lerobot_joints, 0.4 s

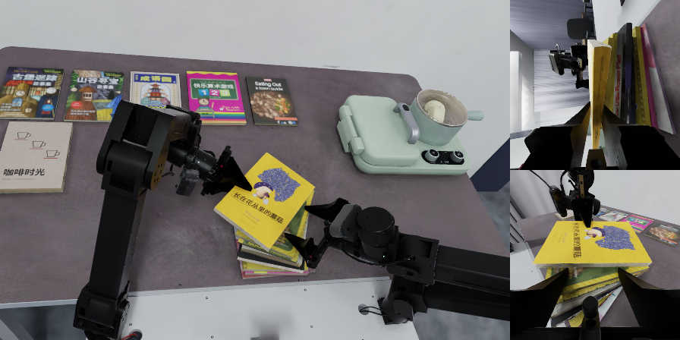R joints 56 37 10 3 8 3, 171 -92 110, 61 67 -42, 74 -68 -1, 87. L joints -23 122 81 -72 77 -156, 253 18 125, -45 -87 -20, 9 18 -98, 15. Camera -251 201 839, 60 -23 -77, -14 -97 18
{"right_j1.pos": 55.8, "right_j2.pos": 37.2, "right_j3.pos": 9.7, "right_j4.pos": 3.0, "right_j5.pos": 7.8, "right_j6.pos": 3.5, "right_grip.pos": 99, "left_j1.pos": -23.4, "left_j2.pos": 122.4, "left_j3.pos": 80.6, "left_j4.pos": -72.2, "left_j5.pos": 77.0, "left_j6.pos": -155.9, "left_grip.pos": 17}

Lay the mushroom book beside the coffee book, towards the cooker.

{"right_j1.pos": 49.6, "right_j2.pos": 30.5, "right_j3.pos": 14.1, "right_j4.pos": -10.3, "right_j5.pos": -0.5, "right_j6.pos": -1.3, "right_grip.pos": 100, "left_j1.pos": -16.6, "left_j2.pos": 119.7, "left_j3.pos": 84.6, "left_j4.pos": -90.9, "left_j5.pos": 75.9, "left_j6.pos": -144.0, "left_grip.pos": 0}
